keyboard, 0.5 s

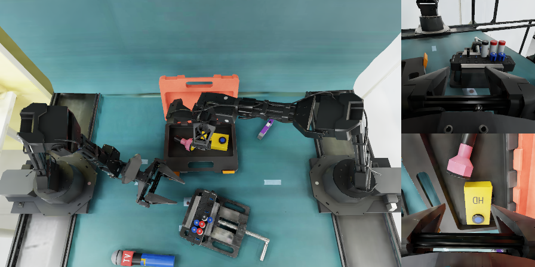R 4 794 356, 1 100 -5, 21 4 98, 76. L -86 785 167, 94 7 -33, -33 0 -94, 61. Camera 873, -2 91 42, 100 2 0

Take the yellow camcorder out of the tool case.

R> a1 f5 w9 i2 q3
